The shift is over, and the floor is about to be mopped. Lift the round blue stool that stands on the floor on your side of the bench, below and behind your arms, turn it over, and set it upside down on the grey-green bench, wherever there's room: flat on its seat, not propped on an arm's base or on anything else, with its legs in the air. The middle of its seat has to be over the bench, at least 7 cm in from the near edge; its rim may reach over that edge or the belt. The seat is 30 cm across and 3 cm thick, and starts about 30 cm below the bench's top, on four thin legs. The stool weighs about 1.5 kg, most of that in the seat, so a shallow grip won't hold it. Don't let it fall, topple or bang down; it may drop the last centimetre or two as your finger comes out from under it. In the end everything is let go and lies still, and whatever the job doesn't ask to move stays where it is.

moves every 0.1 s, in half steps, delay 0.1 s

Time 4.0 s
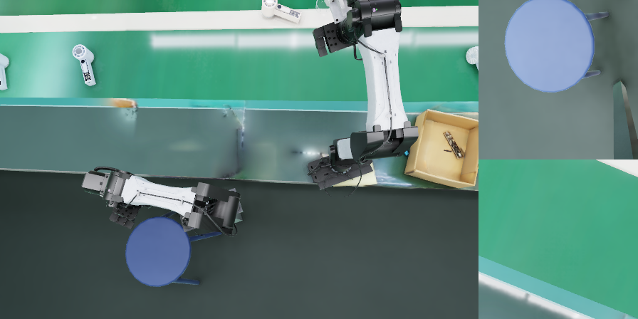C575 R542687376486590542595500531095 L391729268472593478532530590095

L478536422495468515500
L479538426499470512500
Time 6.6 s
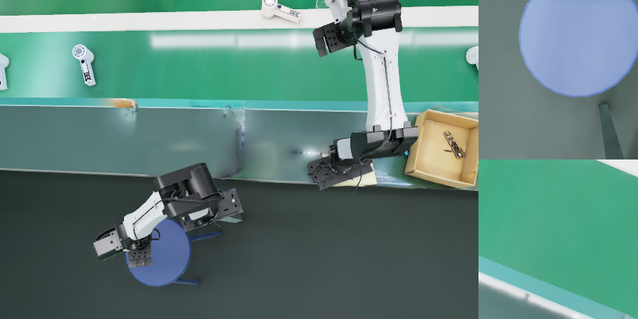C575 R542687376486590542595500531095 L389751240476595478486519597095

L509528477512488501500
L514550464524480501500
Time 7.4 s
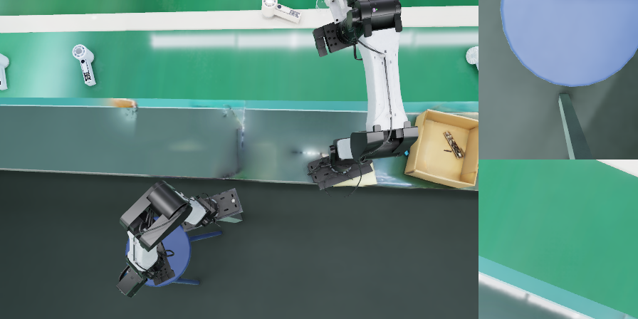C575 R542687376486590542595500531095 L399769229480598501458490590095

L497550456537478528500
L499552457536478530500
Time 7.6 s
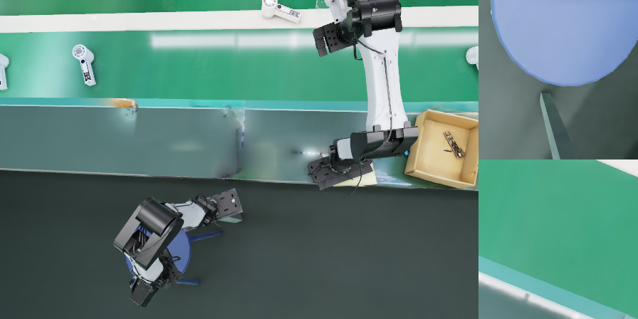C575 R542687376486590542595500531095 L401774227475596510451479585095

L502554462536478530500
L507558469536478532500
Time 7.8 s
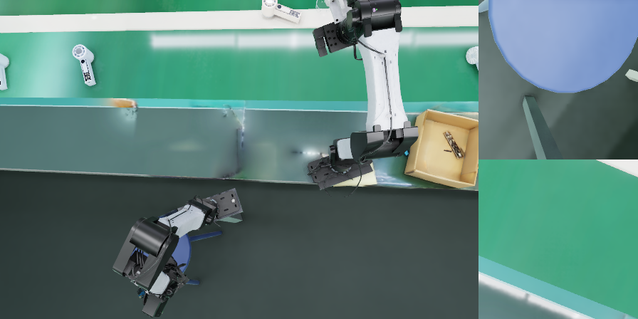C575 R542687376486590542595500531095 L403779223468593516446468578095

L510558473536476532500
L513560476536476534500
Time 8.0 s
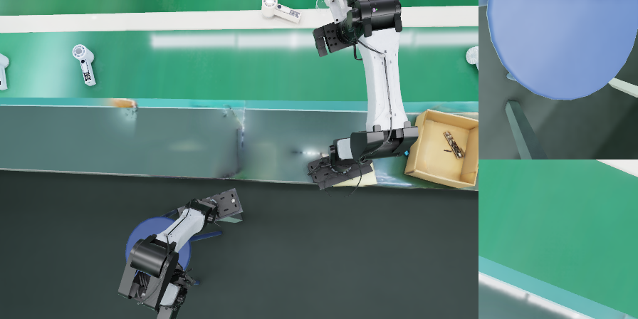C575 R542687376486590542595500531095 L405785220461589522442458570095

L513562478536474534500
L514564483535474536500
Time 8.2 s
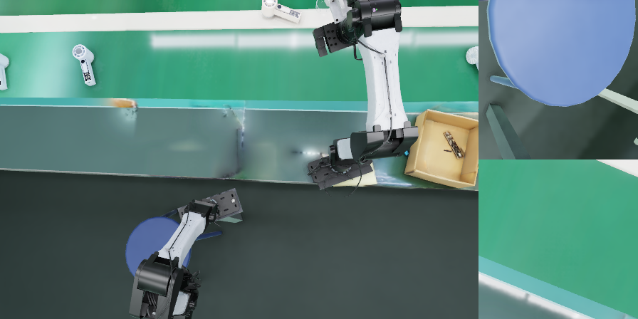C575 R542687376486590542595500531095 L407791217453584526440448560095

L515564489535474536500
L517562498535472536500
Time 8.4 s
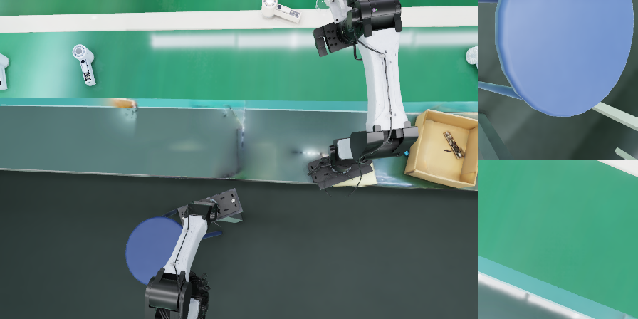C575 R542687376486590542595500531095 L410798213445579527439439552095

L516560501535470536500
L513556505535470536500
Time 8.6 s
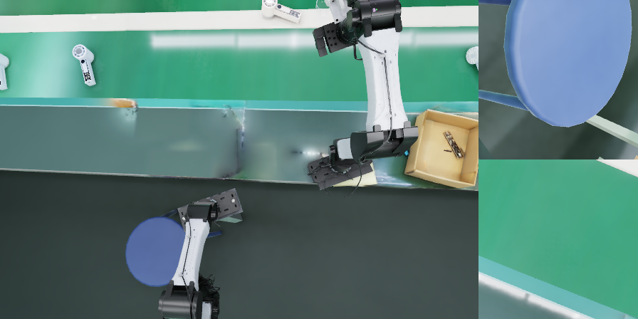C575 R542687376486590542595500531095 L413805211437573527440432542095

L511548506531472535500
L504532511528476531500
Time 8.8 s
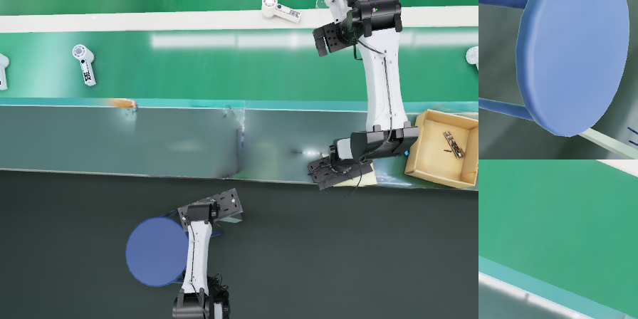C575 R542687376486590542595500531095 L415811210430566526442425533095

L499522514525480528500
L497514516524482524500
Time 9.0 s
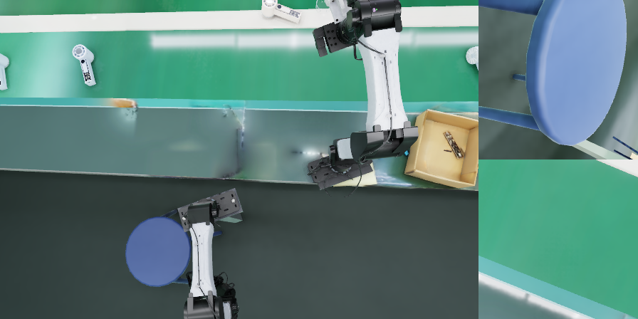C575 R542687376486590542595500531095 L417815209424561523445421527095

L497512516522484521500
L496508518522486519500
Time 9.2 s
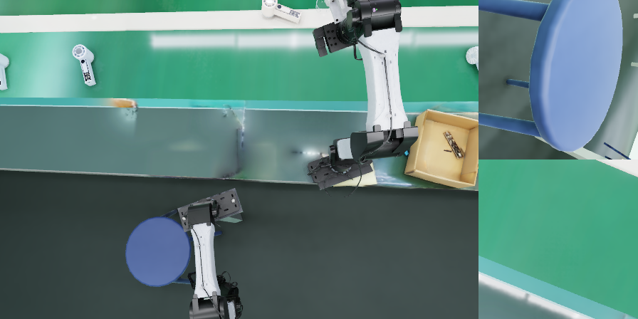C575 R542687376486590542595500531095 L418818208421557521447418523095

L494502519519490516500
L492500519519490516500
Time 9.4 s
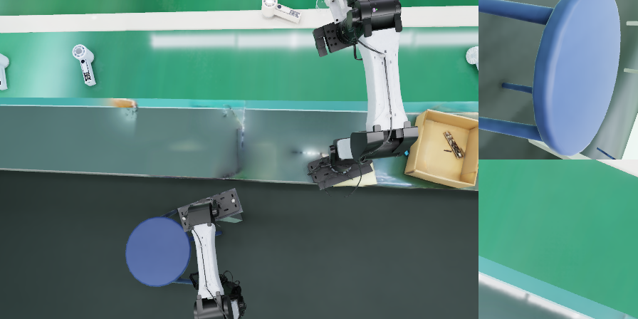C575 R542687376486590542595500531095 L418820207419555519448417520095

L491500521519490514500
L494504519519490514500
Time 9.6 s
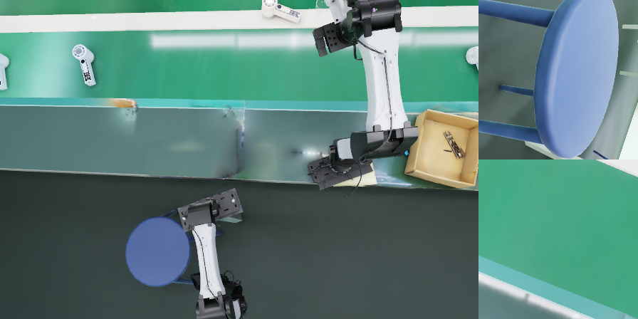C575 R542687376486590542595500531095 L419820207417553518450416518095

L496504520519490514500
L494502519517490514500
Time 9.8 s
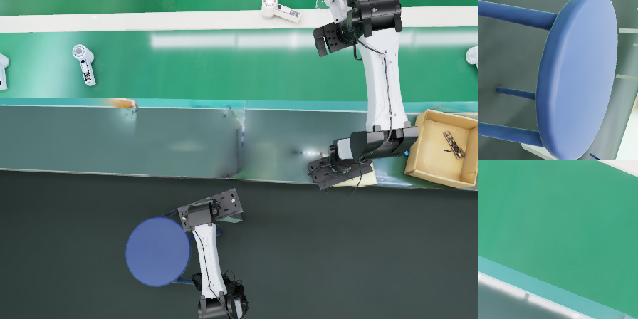C575 R542687376486590542595500531095 L419822207416552517450415516095

L491496521518494512500
L489492522516496512500
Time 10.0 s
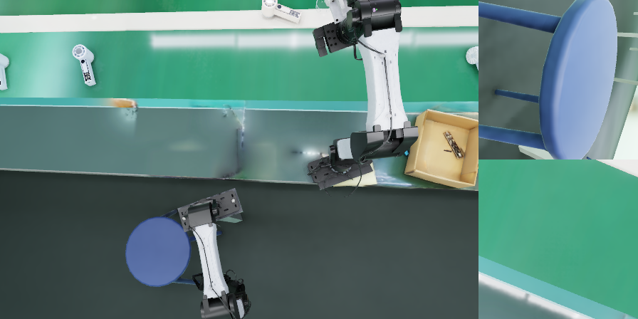C575 R542687376486590542595500531095 L420823206415551516451414515095

L487490522516498510500
L487490524514498509500
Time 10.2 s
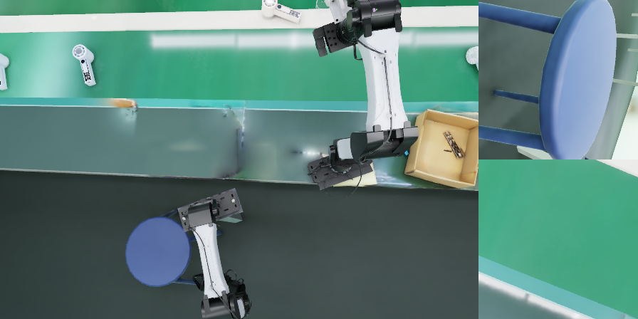C575 R542687376486590542595500531095 L420823206415550516452414514095

L488492526516498510500
L489492524514498509500
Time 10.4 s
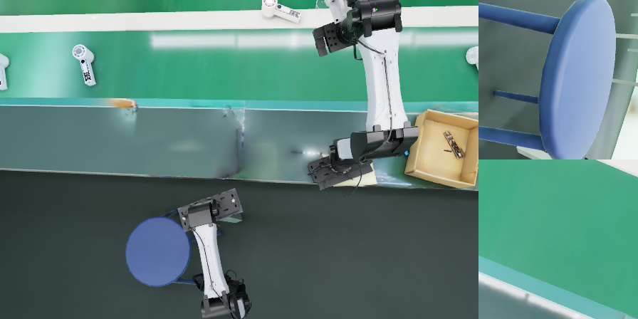C575 R542687376486590542595500531095 L420823206415550516452413514095

L489492522515498507500
L492492517511498505500
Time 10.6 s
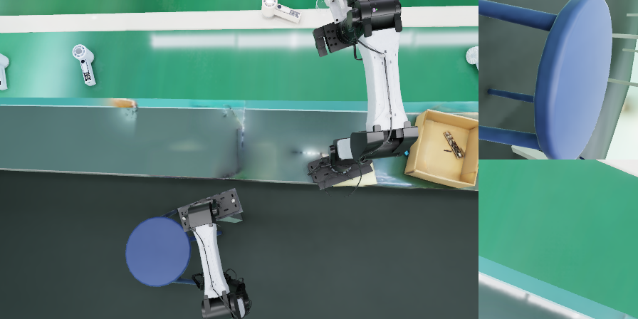C575 R542687376486590542595500531095 L419822208414548517454412511095

L496494507505498503500
L497496505
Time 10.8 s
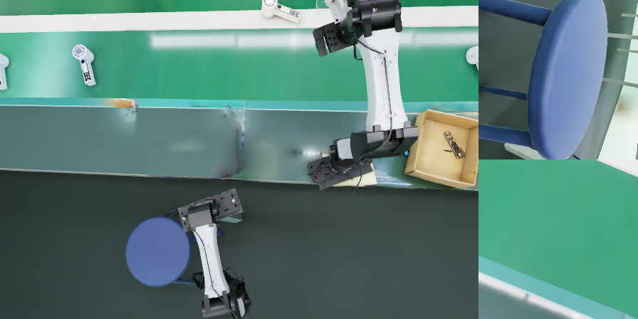C575 R542687376486590542595500531095 L419822209413546518455411509095

L499498504
hold
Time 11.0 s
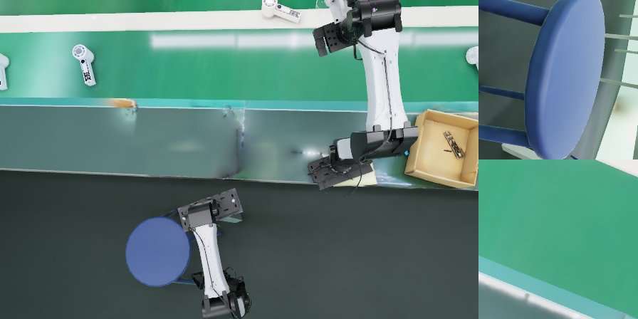C575 R542687376486590542595500531095 L418821209413545518455411508095

hold
hold
